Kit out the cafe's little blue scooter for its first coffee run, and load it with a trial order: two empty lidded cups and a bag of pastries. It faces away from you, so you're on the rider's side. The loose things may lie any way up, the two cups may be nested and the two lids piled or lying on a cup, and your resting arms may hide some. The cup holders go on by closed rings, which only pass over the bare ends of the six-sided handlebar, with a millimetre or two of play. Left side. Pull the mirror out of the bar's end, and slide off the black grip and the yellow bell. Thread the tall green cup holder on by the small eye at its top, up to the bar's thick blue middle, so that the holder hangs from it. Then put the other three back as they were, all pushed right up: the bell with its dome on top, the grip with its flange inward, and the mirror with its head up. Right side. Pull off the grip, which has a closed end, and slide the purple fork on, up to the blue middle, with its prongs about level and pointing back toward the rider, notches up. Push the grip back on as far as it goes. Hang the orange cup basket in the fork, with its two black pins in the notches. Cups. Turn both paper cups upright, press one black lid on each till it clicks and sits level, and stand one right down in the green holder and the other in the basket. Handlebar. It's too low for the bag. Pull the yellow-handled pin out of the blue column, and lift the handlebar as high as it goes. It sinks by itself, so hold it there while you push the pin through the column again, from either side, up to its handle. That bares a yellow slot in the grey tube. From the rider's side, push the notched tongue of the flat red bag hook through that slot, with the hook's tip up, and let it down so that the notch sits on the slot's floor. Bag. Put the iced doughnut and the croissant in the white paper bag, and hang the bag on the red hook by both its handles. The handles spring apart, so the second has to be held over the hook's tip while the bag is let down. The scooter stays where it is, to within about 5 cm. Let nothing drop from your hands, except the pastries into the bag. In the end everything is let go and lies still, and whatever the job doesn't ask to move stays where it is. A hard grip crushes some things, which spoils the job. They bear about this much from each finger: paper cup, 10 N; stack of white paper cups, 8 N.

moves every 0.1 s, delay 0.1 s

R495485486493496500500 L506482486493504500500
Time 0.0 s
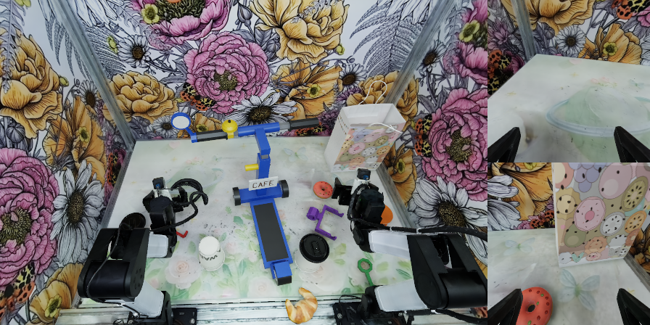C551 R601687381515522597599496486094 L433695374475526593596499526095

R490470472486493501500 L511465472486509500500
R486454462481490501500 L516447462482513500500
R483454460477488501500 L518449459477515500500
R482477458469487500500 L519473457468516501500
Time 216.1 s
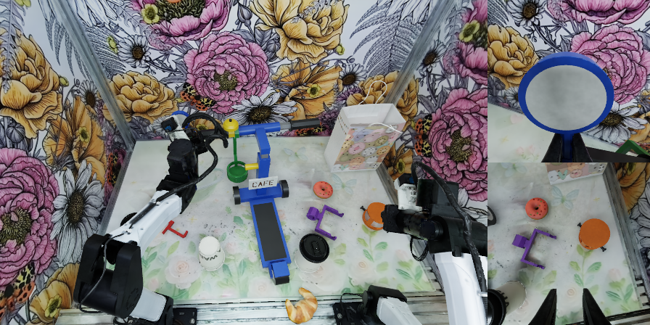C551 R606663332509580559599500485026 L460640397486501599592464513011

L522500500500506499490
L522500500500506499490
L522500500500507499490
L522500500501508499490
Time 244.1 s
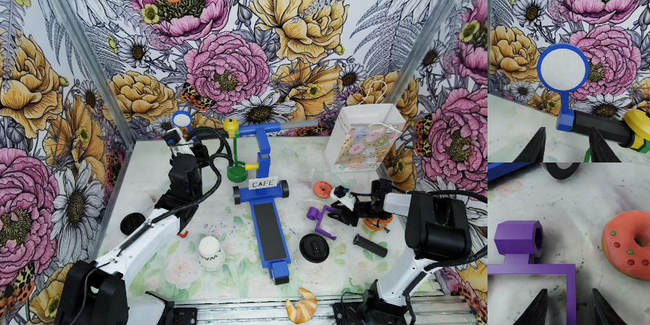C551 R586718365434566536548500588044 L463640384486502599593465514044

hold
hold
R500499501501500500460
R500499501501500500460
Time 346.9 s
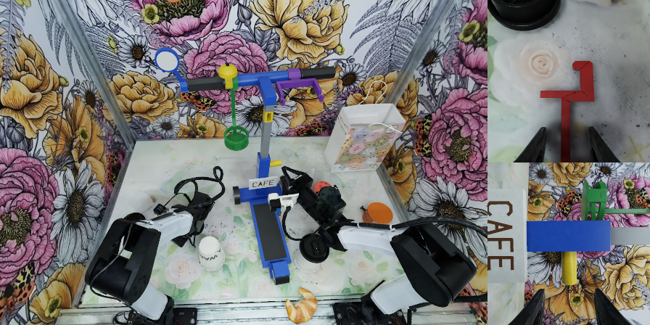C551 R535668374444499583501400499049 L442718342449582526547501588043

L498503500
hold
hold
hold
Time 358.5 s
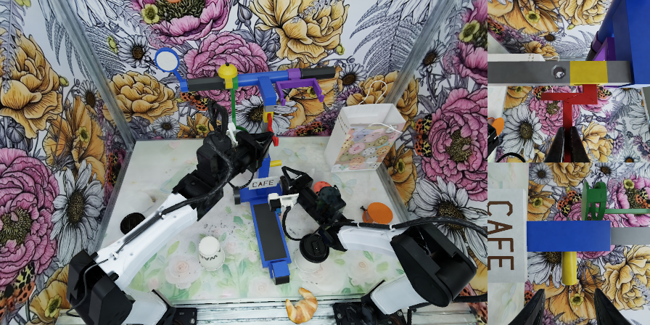C551 R535668374444499583501400499049 L523619367571501570501400501008

L495503512499497500493
L494503512499497500493
L495502510499497500493
L495501508500497500493
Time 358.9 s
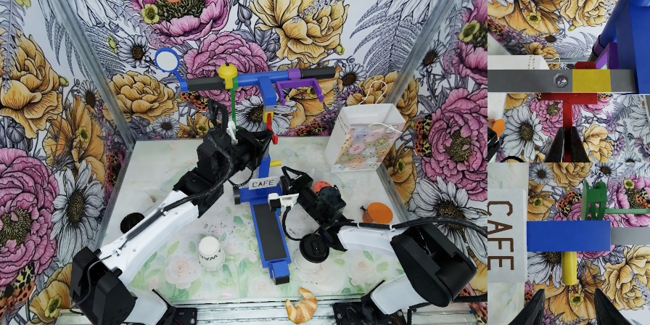C551 R535668374444499583501400499049 L523620369572502570501400501008

L495501508500496500493
L494501508500496499493
L494501508500496499493
L494501508500496500493
L495501508500496500493
L495501508500496500493
L495501507500496500493
L497502503500498499493
L500502498501499499493
L501507498500500500493
L501511497499500501493
L502515497497500501493
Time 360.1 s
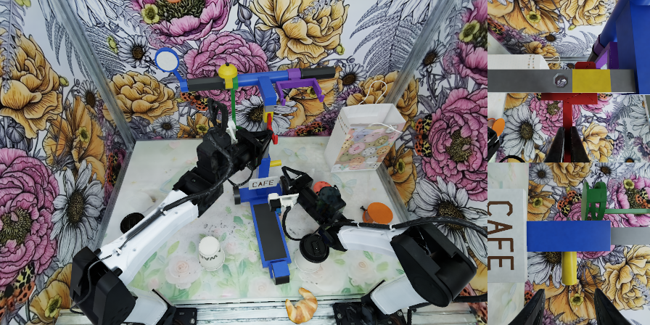C551 R535668374444499583501400499049 L523620369572502569501400501008

L502519498496500502493
L502522498496500503493
L502522498496500503493
L502524498495500503493
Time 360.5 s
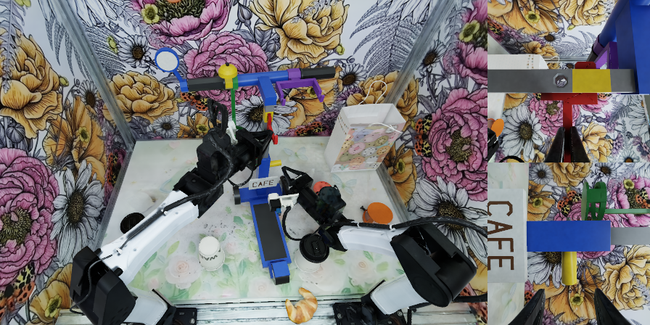C551 R535668374444499583501400499049 L523620369572501569500400500008

L502527499494500504493
L502530499493500505493
L502532499492500505493
L502532499492500505493
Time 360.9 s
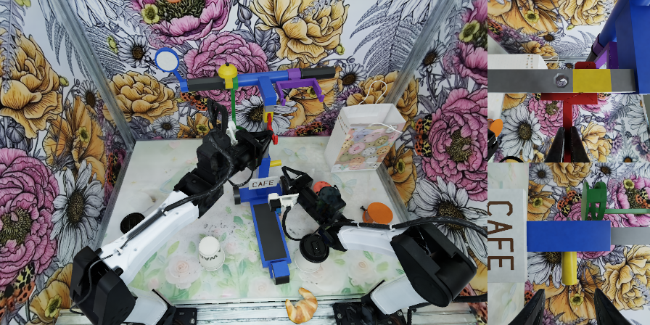C551 R535668374444499583501400499049 L523620369572500569500400500008

L502532499492500506493
L502531499493500506493
L502531499493500506493
L502532499493500506493
L502531499493500506493
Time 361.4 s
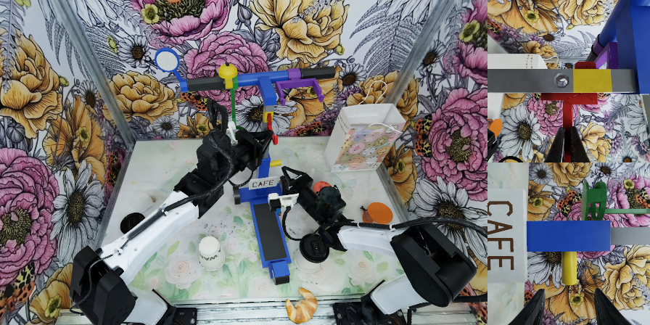C551 R535668374444499583501400499049 L523621369572500569500400501008

L502528499493500506493
L502526499493500505493
L502526499493500505493
L502525499493500505493
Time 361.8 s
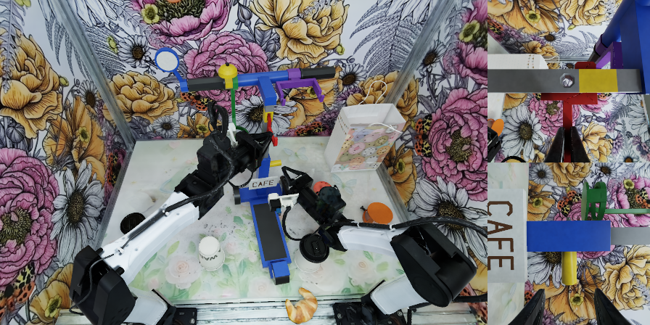C551 R535668374444499583501400499049 L523621369572499569499400500008

L502523499493500505493
L502523499493500505493
L502523499493500505493
R509498498498505505500 L501511499496500503493
R517496496496510511500 L500500499500500500493
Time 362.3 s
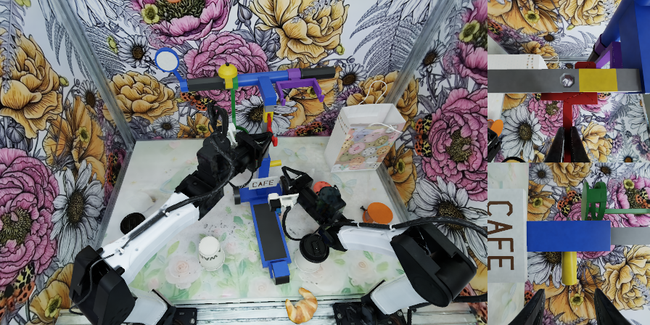C551 R536668374444499583501400499049 L523621369572499569499400500008

R525494494495515517500 L500500499500500500520
R529493494494518520500 L500502499499500501520
R529494495494519522500 L491502490499500500516
R531495496494520523500 L482494480
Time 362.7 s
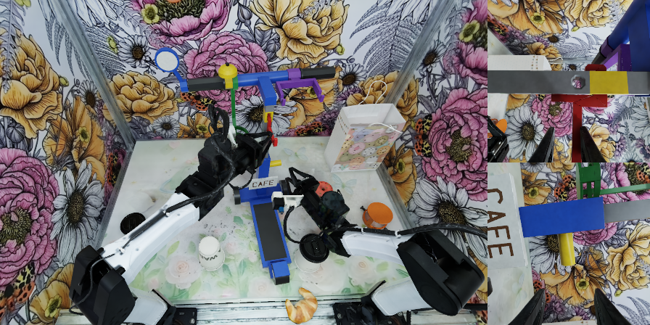C551 R542667373457497590516401504049 L523624369571502570501400502027

R532499497493520523500 L474494472
R533501497493520523500 L471495467
R533504497492520523500 L482485474503504498500
R532508496491520523500 L492472481507504495500
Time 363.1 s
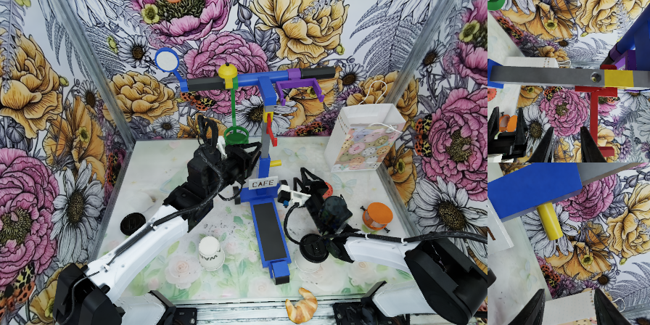C551 R551666372475496597536407505049 L514630363568509573505400508028

R532514496491520523500 L500468486508505494500
R532517496491520522500 L503471488508505495500
R532520496490520522500 L503471489508505495500
R532519495491520522500 L503470489508505494500
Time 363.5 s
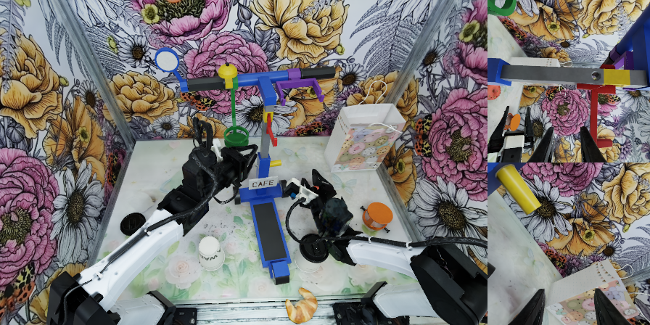C551 R560669372493501600555417504049 L513630362568509572505400508028

R532519494492520522500 L502470489508505494500
R532520494493520521500 L501472491508504495500
R532522493493521521500 L501478494506502496500
R533522493494522520500 L501485498504501497500
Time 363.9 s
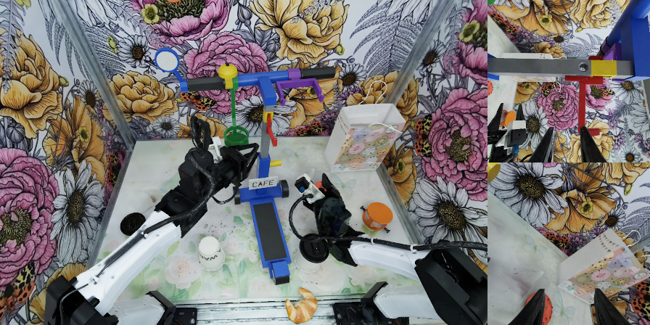C551 R568673371510508599571430499049 L514624360572502570501400503028

R534521492495522520500 L501492500
R534519491496523520500 L500497501
R535517491497524520500
R535516490498524520500
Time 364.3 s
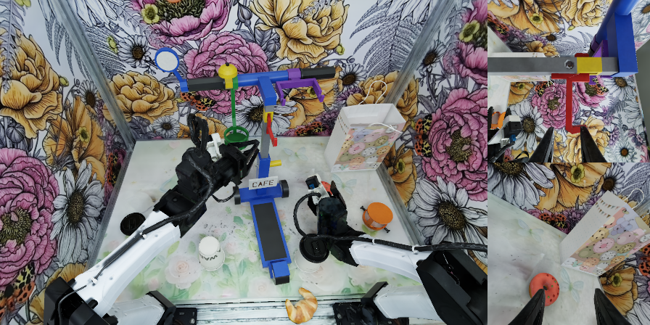C551 R576680369527518595581443488049 L514622359572499570499400500028

R535514490500524520500 L500502501
R535514488501524520500 L500502501
R534515486501525519500 L500502501
R533516485501525519500 L500502501
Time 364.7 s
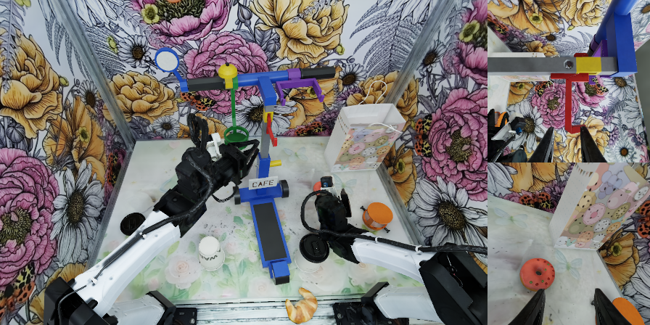C551 R586686367542527587586459471049 L514622359572499570499400500028

R533516483501525518500 L500502501
R534518481501525518500 L501503501
R533520478501525517500 L501503501
R532520476501525517500 L500503501
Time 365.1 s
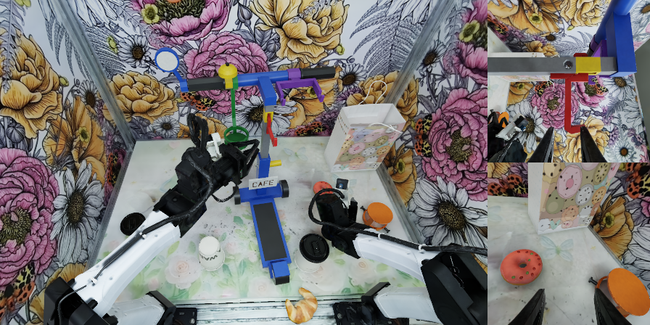C551 R595692362554537576584475452049 L514622359572499570499400500028

R531521475501524517500 L500503501
R530521473500524516500 L500503501
R525521473499522516500 L501503501
R519519475499519514500 L501503501
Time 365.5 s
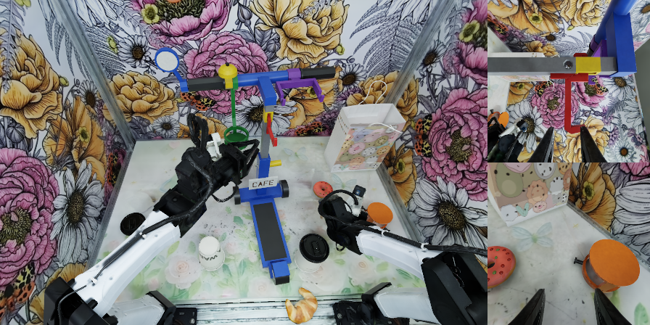C551 R604699356563546562574488434049 L514622359572499570499400500028

R515516478499517512500 L501502501
R510510484499512508500 L500502500
R509508486498510506500
R508507488498509505500
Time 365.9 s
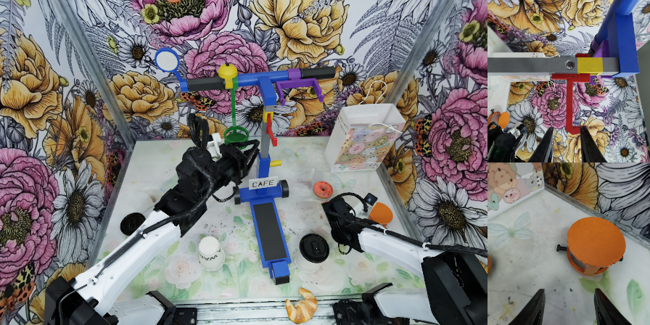C551 R608703351565554554566497425049 L514622360572500570499400500028

R508506488498508505500
R507506489497507504500
R507505489497507503500
R507505489497507503500
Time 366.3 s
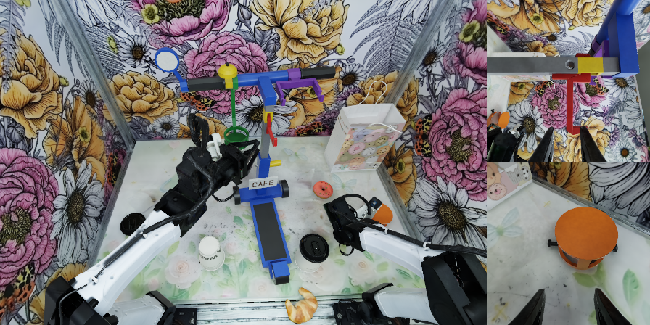C551 R609705348565558549561500420049 L514622360572500570499400500028

R507504490497507503500
R506503491498505502500
R505501494498503500500
R504500495498502499500
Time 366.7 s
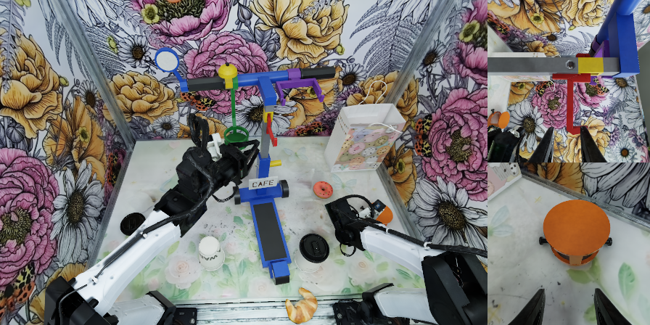C551 R610706347565560546557502418049 L514622360572500570499400500028

R504500495497502498500
R504499495497502498500
R504499495497502498500
R504499496498501498500
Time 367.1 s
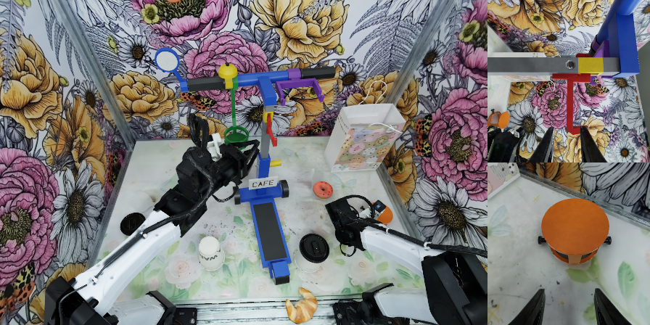C551 R611707346565561545556501417049 L514622360572500570499400500028

R503498498
R502498499
R501498500
R501498501
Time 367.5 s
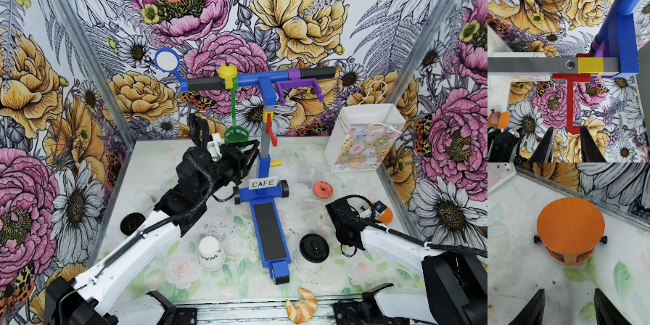C551 R611707345566561544556500417049 L514622360572500570499400500028

R501498501
R501498501
hold
hold
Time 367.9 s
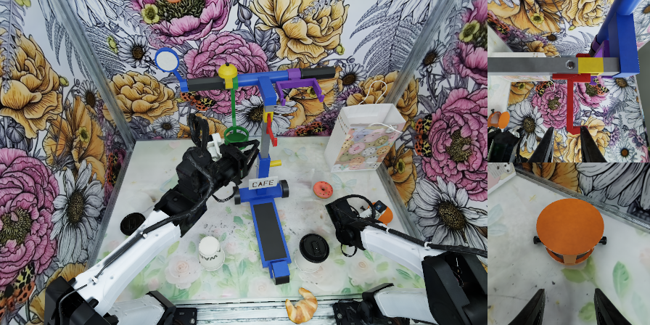C551 R611707345566561544556499417049 L514622360572500570499400500028

hold
hold
R508506506
R514511510
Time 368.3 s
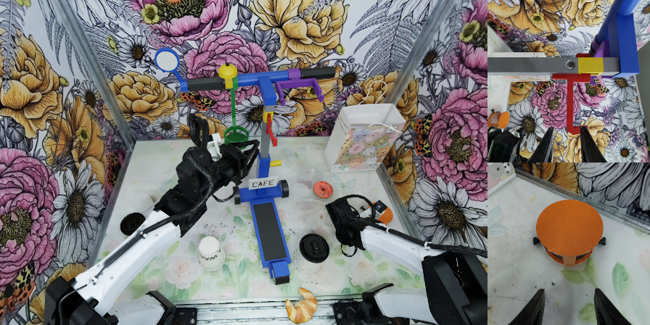C551 R612706346567560544555500417049 L514622360572500570499400500028

R517515512500500500500
R511518508
R506518508499497501500
R503516507499496502500
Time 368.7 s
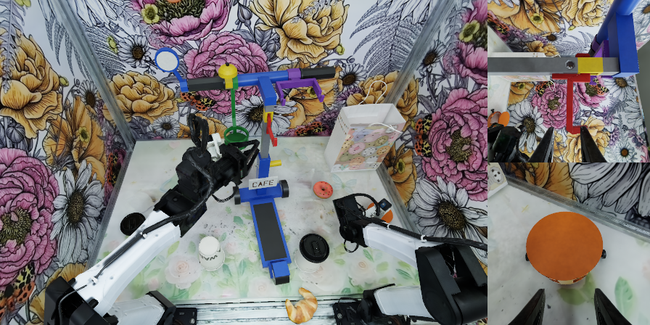C551 R618708349569558542552500415049 L514622360572500570499400500028

R503516506499496503500
R502516504499496503500
R502516504498496503500
R501516504498496503500
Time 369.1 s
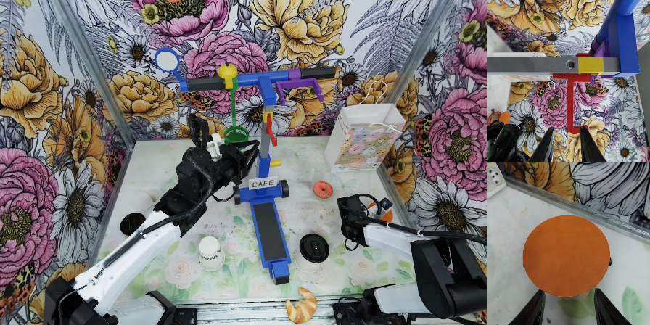C551 R620710351569558543553500415049 L514622360572500570500400500028

R501515503498496503500
R500514502499497503500
R498513500498497502500
R497512499498497502500
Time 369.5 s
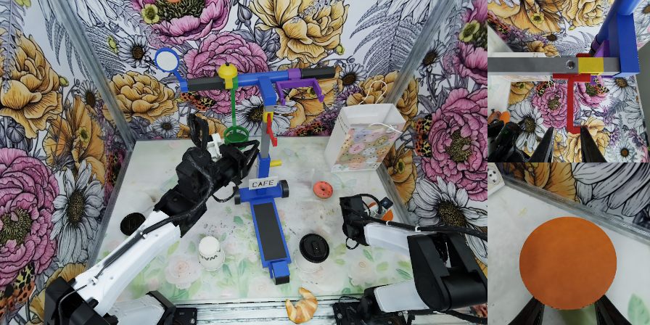C551 R622712353569558543553500415049 L514622360572500570500400500028

R496511498498497502500
R496510498498497503500
R496510497498497503500
R496511496498497503500
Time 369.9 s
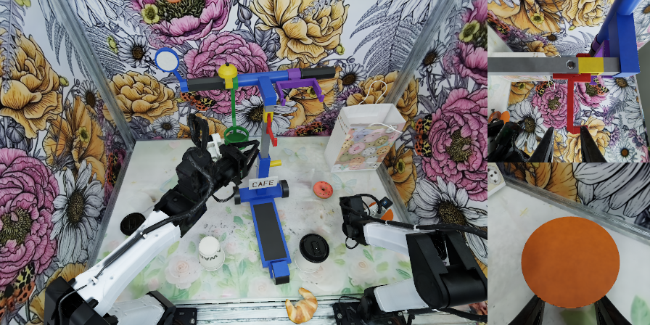C551 R622712353569558544553501415049 L514622360572500570500400501028

R497509497498498502500
R498506499
R499502501
hold
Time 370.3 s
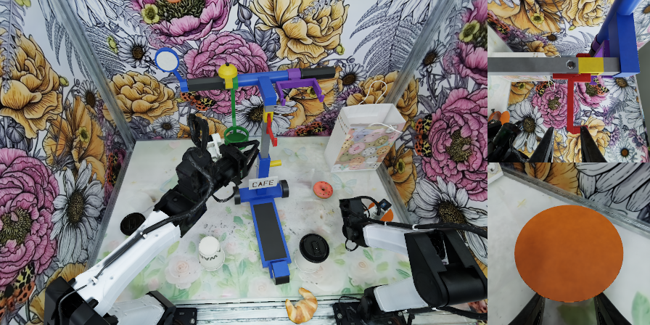C551 R621714352567560544555500416049 L514622360572500570500400501028

hold
hold
hold
R500500499500500500460
